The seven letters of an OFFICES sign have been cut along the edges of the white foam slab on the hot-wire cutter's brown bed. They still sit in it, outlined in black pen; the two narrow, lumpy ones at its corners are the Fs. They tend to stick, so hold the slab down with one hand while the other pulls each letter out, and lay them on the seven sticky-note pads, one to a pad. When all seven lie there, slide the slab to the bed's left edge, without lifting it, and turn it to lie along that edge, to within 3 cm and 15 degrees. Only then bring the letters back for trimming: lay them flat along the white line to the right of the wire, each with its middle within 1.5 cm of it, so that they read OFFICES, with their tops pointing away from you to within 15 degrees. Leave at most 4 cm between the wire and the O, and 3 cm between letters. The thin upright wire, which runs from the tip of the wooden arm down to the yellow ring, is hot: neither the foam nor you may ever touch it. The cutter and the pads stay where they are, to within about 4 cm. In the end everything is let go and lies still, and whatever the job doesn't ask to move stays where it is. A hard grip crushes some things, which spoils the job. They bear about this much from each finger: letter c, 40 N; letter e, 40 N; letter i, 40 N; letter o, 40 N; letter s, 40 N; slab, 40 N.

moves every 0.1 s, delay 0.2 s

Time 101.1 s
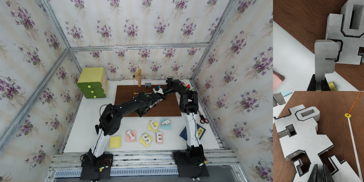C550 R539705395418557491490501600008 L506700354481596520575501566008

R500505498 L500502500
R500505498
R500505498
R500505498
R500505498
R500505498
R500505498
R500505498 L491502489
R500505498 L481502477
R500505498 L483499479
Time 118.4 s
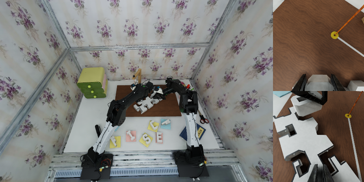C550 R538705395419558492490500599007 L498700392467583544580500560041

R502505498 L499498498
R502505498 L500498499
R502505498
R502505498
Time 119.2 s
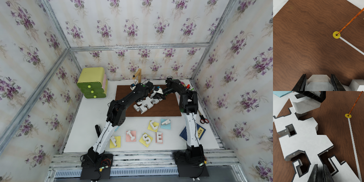C550 R538705395419558492490500599007 L497699391466583543580502560041

R502505498 L500502501
R502505498 L499503500
R502505498 L499503500
R502505498 L491496492500498501500
R502505498 L482488485500497501500
R502505498 L473488476500496500500
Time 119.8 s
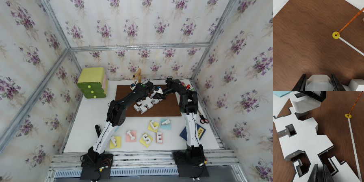C550 R538705395419558492490500599007 L497698391466583543580502560041

R502505498 L470478474504494497500
R502505498 L471473478507494494500
R502505498 L471477481508493493500
R502505498 L470485481508493494500
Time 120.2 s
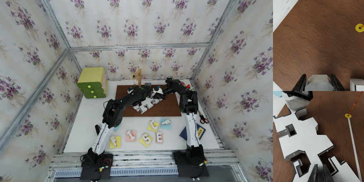C550 R538705395419558492490500599007 L489701381460584537578511561041

R502505498 L468491479507493495500
R502505498 L478491487506494495500
R502505498 L478489487507494495500
R502505498 L476490485507494495500
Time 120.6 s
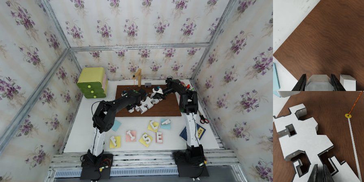C550 R538705395419558492490500599007 L479700371459584536575509565041

R502505498 L467492476505493496500
R502505498 L476490484505494496500
R502505498 L476491485506494496500
R502505498 L474494482505494496500
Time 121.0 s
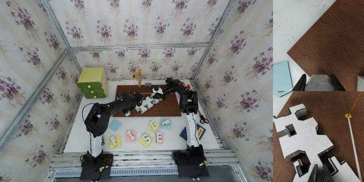C550 R538705395419558492490500599007 L471700364457583535572508569041

R502505498 L467497474504494497500
R502504498 L475493483504495496500
R502504498 L476494483505495496500
R502504498 L474497481505494496500
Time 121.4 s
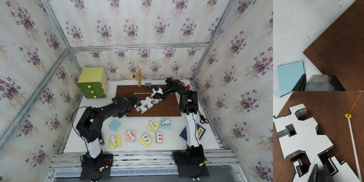C550 R538705395419558492490500599007 L462700356456583534569507572041

R502504498 L467501473503493497500
R502504498 L469506475503493497500
R502504498 L475511481504494497500
R502504498 L480515485504495497500
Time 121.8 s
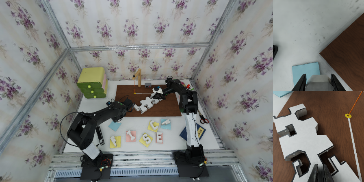C550 R538705395419558492490500599007 L454700349455583533566506575041

R502504498 L487510491504496497500
R502504498 L494508498505497497500
R502504498 L499508502505498497500
R502504498 L499511502504498497500
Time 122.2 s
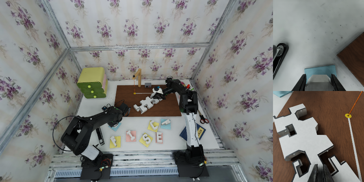C550 R538705395419558492490500599007 L447705342454583531563506577041

R502504498 L499512501503498498500
R502504498 L499512501502498498500
R502504498 L498512501502498499500
R502504498 L498510500
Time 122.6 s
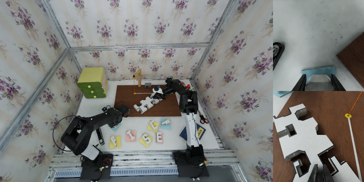C550 R538705395419558492490500599007 L448708343455583533563503578041

R502504498 L497510499
R502504498 L497510499
R502504498 L497508499
R502504498 L497505499
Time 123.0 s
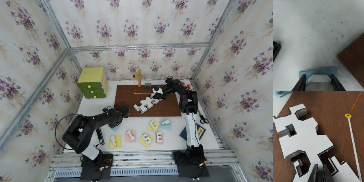C550 R538705395419558492490500599007 L448710343455583533563503578041

R502504498 L497503499
R502504498 L497502499
R502504498 L496502498
R502504498 L496502498
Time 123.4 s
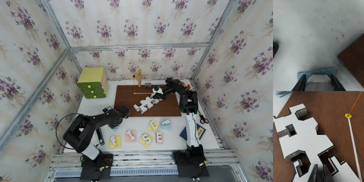C550 R538705395419558492490500599007 L448712344455583534563502578041

R502504498 L497502498
R502504498 L498500499
R502504498
R502504498
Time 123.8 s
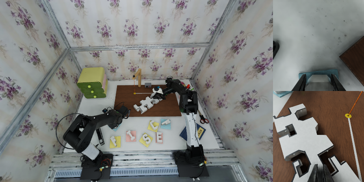C550 R538705395419558492490500599007 L447712343455583533562502578041

R502504498
R502504498
R502504498
R502504498
R502504498
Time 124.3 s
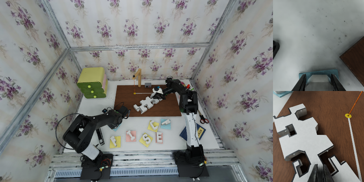C550 R538705395419558492490500599007 L447712343455583534562502579041

R502489498 L500500501500500500527
R502474498 L500500501500500500527
R502474498 L501500500500500500517
R498458495500502501500 L502483500
R494440494502504504500 L502467500
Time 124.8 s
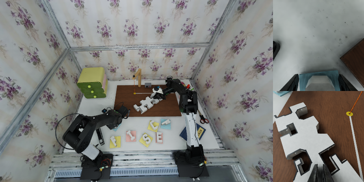C550 R539705394422561490490503599007 L447712343455583534561501579067

R488439482504508503500 L506464503499506499500
R481439472506511503500 L510469505499512499500
R476440471510513504500 L510482502496516501500
R473444481515514505500 L513490502495519502500
